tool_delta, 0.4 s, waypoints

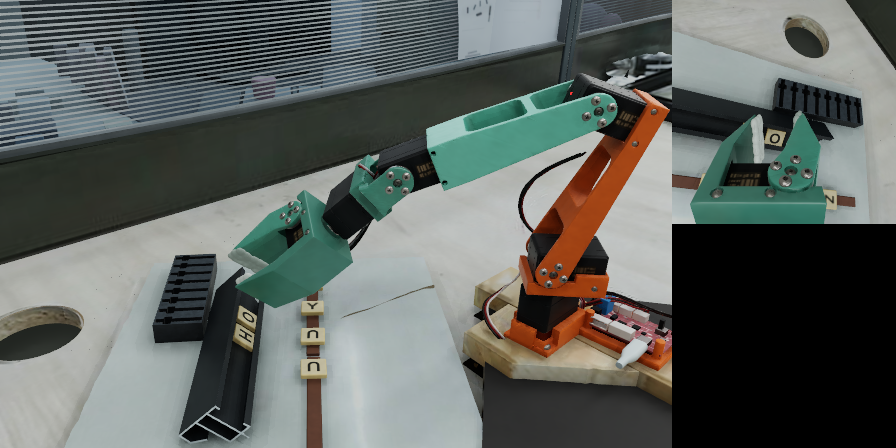R -58 221 403, -73 68 10, -16 -31 94, 21. Camera 298, 0 42 91, 100 1 0

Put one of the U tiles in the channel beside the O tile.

R494476491520481453499
